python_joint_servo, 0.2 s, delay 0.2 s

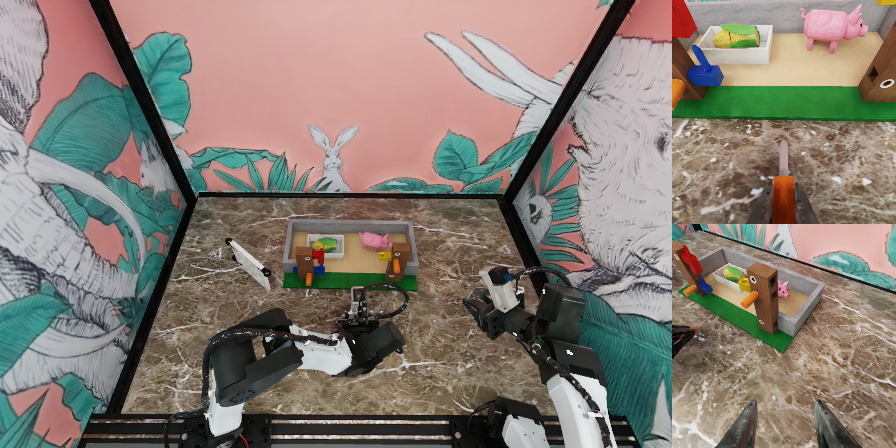R joints -13 40 35 -34 -38 -27, 245 -257 192, 73 45 -51, 52 -85 0, 42. L joints -70 109 52 0 -54 -50, 278 7 52, 87 3 -50, 3 -100 -1, 15. Camera -106 61 884, 64 0 -77, 1 -100 1
right.servo_j([-0.225, 0.690, 0.608, -0.602, -0.656, -0.471])
right.gripper.move(0.042)
left.servo_j([-1.225, 1.901, 0.907, -0.003, -0.943, -0.876])
left.gripper.move(0.015)

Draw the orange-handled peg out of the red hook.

right.gripper.move(0.043)
left.servo_j([-1.240, 1.995, 0.935, 0.026, -0.968, -0.944])
left.gripper.move(0.000)
